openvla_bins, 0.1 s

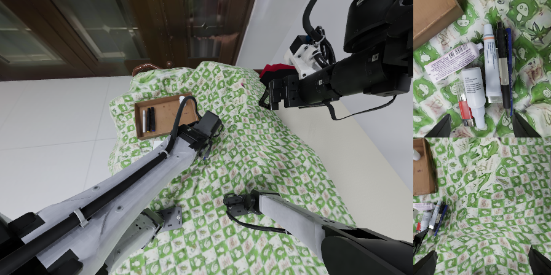R 200 -103 326, -14 -6 99, 98 -11 14, 92. L -38 37 507, -4 8 100, 95 30 1, 60. Camera 568, 7 -40 -91

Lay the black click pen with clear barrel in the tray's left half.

128 128 128 128 128 128 255 130 135 128 120 126 124 170
